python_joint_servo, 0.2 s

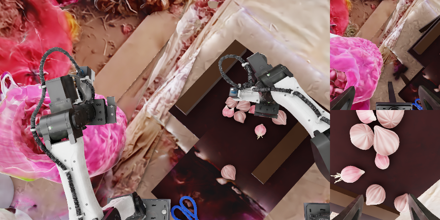R joints 31 118 91 -62 0 -49, 336 -103 83, 2 1 -100, 99 -16 2, 65. L joints 14 78 97 -85 5 12, 272 360 323, 42 0 -91, 1 -100 0, 94. Camera 5 -15 1280, 25 19 -95, 3 -98 -19
right.servo_j([0.547, 2.055, 1.588, -1.080, -0.002, -0.856])
right.gripper.move(0.065)
left.servo_j([0.237, 1.366, 1.697, -1.482, 0.093, 0.209])
left.gripper.move(0.094)

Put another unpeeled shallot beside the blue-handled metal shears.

right.servo_j([0.603, 2.154, 1.733, -1.169, 0.001, -1.042])
